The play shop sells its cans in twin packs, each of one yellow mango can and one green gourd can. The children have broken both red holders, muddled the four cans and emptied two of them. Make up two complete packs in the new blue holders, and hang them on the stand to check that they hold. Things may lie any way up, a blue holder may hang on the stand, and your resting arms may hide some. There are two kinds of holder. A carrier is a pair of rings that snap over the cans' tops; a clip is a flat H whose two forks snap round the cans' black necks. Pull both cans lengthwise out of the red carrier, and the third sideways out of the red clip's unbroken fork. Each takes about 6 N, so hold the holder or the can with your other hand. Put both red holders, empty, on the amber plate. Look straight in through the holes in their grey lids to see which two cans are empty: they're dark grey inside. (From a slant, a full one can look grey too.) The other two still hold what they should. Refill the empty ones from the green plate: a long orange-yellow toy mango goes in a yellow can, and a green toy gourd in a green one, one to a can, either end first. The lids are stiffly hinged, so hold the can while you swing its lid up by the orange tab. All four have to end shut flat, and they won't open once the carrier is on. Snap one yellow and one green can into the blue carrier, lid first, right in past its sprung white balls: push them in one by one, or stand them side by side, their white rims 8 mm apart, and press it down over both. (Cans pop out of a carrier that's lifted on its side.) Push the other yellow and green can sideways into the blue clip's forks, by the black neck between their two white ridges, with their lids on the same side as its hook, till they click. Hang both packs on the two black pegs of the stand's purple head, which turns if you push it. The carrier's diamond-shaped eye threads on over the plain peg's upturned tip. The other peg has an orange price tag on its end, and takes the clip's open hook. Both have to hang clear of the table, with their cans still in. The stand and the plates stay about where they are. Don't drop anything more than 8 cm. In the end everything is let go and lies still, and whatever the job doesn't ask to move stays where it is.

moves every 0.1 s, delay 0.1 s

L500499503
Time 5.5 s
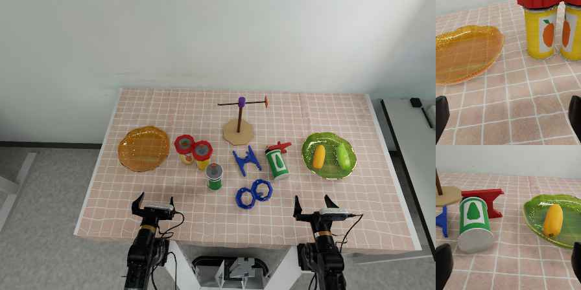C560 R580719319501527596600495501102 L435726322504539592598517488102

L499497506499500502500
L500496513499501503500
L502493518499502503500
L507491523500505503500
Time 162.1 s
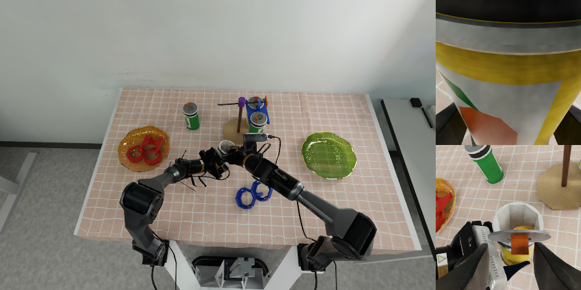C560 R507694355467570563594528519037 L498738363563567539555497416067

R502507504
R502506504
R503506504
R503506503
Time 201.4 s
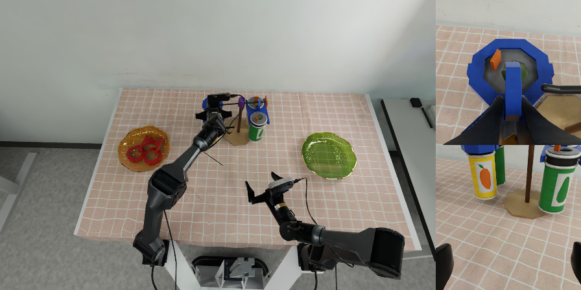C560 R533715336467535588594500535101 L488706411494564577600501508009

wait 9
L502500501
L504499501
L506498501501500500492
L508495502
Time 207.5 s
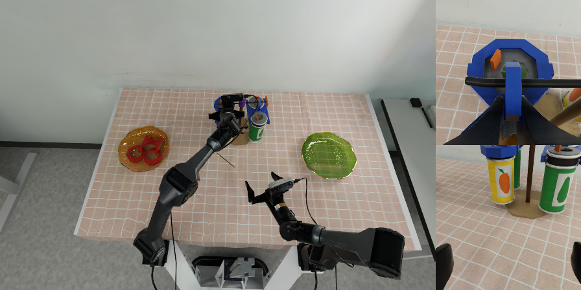C560 R533715336467535588594500535101 L501707412495564577600500507012

L500501499499500500515
L499503499
L499503499
L499504499
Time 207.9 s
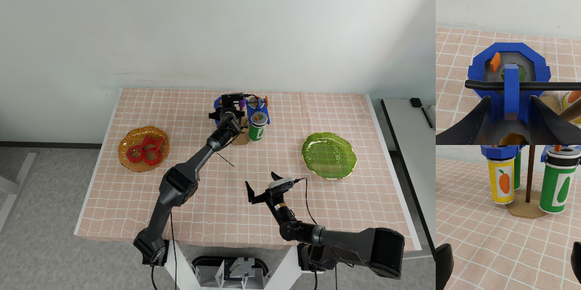C560 R533715336467535588594500535101 L501707412495563578600500507029

L499503499
L499503499
L499503499
L499494489
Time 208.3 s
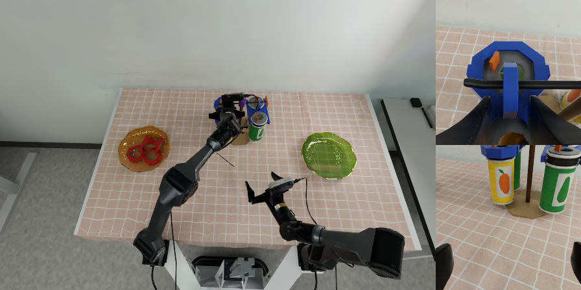C560 R533715336467535588594500535101 L501707412495563577600499507029

L500486479
L500480469498501501500
L502478463497503501500
L492487462493511501500
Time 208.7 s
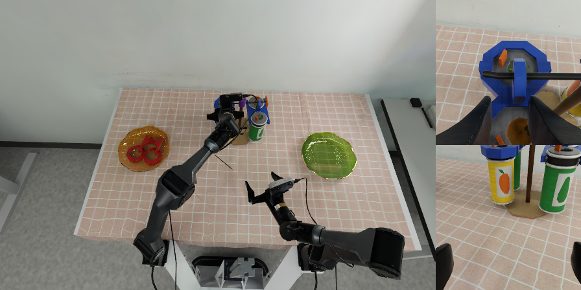C560 R533715336467535588594500535101 L499702408494564577600500508029

L481497462488518500500
L474501464489524498500
L470500467492526496500
L470494469500524494500
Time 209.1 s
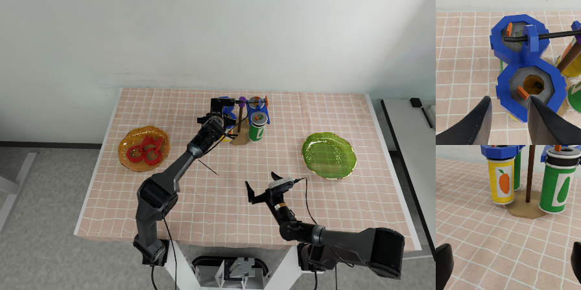C560 R533715336467535588594500535101 L492698394509573568599498489029

L470489470506522492500
L473489472510518493500
L475492473512516495500
L477497476512513497500
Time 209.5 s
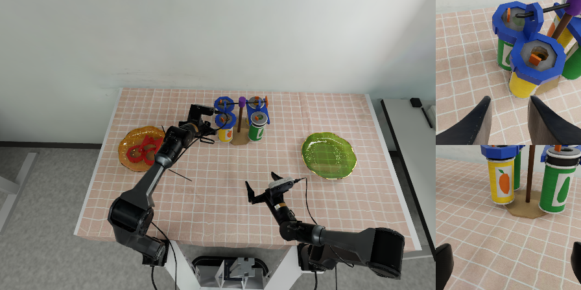C560 R533715336467535588594500535101 L480694384531568566593491465029

L478501478513511499500
L478504481513508500500
L476506482513506501500
L478505486511505501500
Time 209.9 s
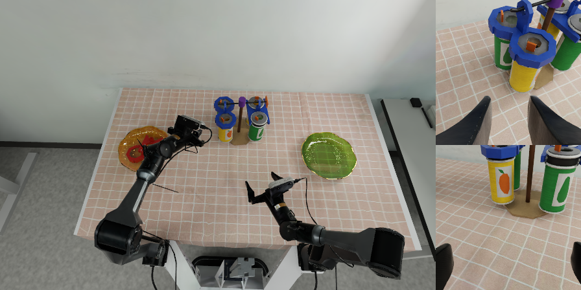C560 R533715336467535588594500535101 L472693376542558570587494452029

L480505490510504501500
L485503493508502500500
L490504494506502500500
L496504495
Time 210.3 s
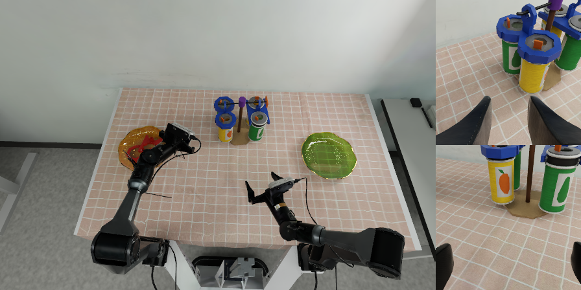C560 R533715336467535588594500535101 L465693374545549575586501448029

L499505497
L501505497
L502506497
L502506497
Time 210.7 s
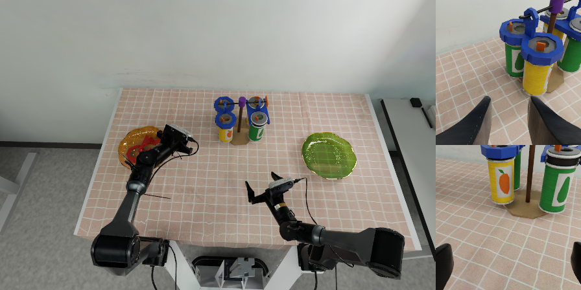C560 R533715336467535588594500535101 L464693374545547576585503448029

L502506497
L502505497
L501503498
hold
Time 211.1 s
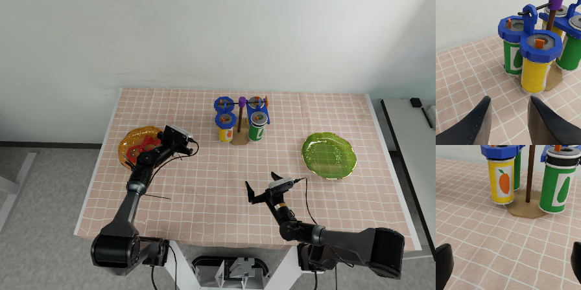C560 R533715336467535588594500535101 L464694373545547575585502448029

hold
hold
hold
hold
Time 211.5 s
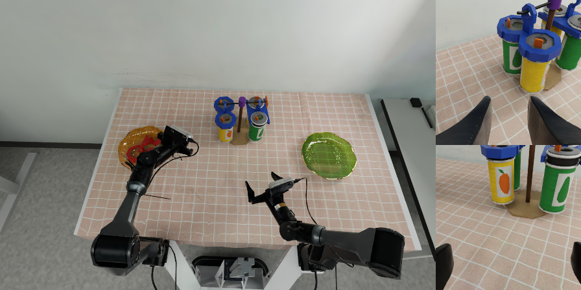C560 R533715336467535588594500535101 L464694373546548575585501448029

hold
hold
hold
hold
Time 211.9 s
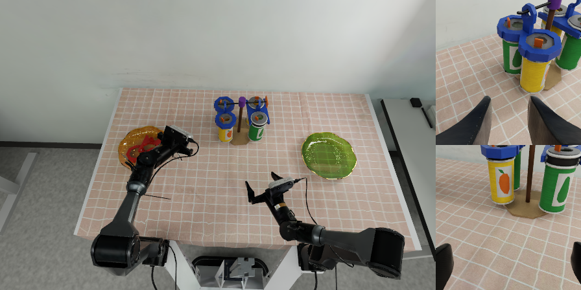C560 R533715336467535588594500535101 L464694373546548575585501448029

hold
hold
hold
hold
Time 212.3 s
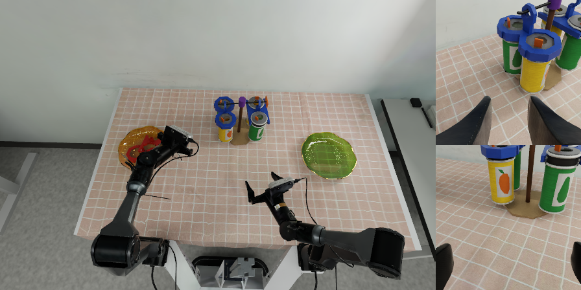C560 R533715336467535588594500535101 L464694373546548575585501448029

done
